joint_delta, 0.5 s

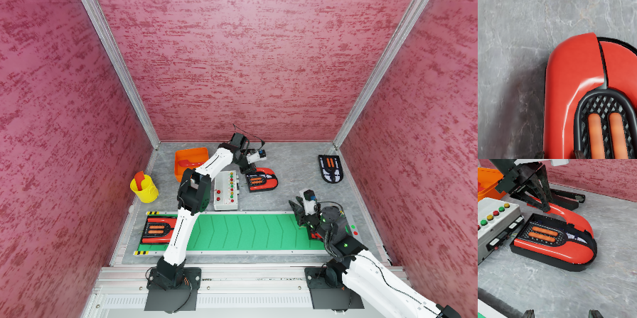R joints 29 34 13 3 1 0, 252 -173 171, 85 43 -31, 46 -89 1, 34. L joints -26 138 121 -46 29 48, 474 -24 97, 14 -62 -77, -98 -17 -5, 18. Camera -120 67 892, 64 -1 -77, -1 -100 1

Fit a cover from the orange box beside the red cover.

R500500500500500500501 L500513494508493498486
